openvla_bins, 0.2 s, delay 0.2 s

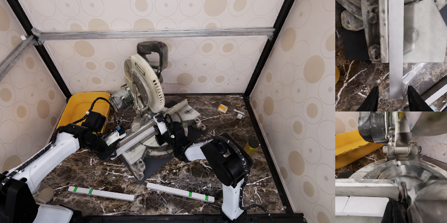R -58 82 939, -61 -33 72, 76 -50 42, 0. L -249 178 834, 25 45 86, 65 58 -49, 44. Camera 882, -1 -64 -77

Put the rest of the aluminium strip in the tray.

128 128 128 128 128 128 0 128 131 131 128 128 128 115
